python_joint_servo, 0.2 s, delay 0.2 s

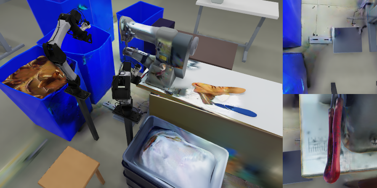R joints 26 59 27 -17 25 23, 270 -172 80, 70 -11 -71, -13 -99 3, 51. L joints 11 76 99 -85 8 11, 271 267 306, 47 -3 -88, -2 -100 2, 92. Camera -596 -645 1021, 59 30 -75, 45 -89 0
right.servo_j([0.447, 1.038, 0.465, -0.301, 0.428, 0.410])
right.gripper.move(0.051)
left.servo_j([0.201, 1.327, 1.733, -1.487, 0.131, 0.189])
left.gripper.move(0.092)

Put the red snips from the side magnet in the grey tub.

right.servo_j([0.383, 1.151, 0.442, -0.069, 0.419, 0.371])
